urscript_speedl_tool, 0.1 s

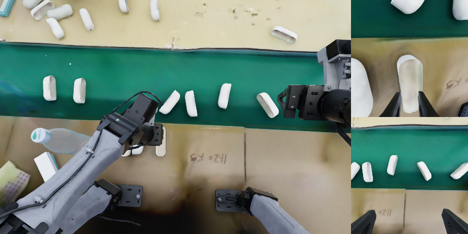R 295 399 156, 1 88 48, 100 0 -3, 92. L -66 638 104, 30 95 5, 96 -29 -3, 25. Camera 702, 0 96 27, 100 0 0

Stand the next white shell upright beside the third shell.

speedl(in_tool([0.000, 0.000, 0.000, 0.00, 0.00, 0.00]), a=5) # right
rq_move(0) # right
speedl(in_tool([0.194, 0.003, 0.004, -0.39, -0.15, 0.49]), a=5) # left
rq_move(184) # left
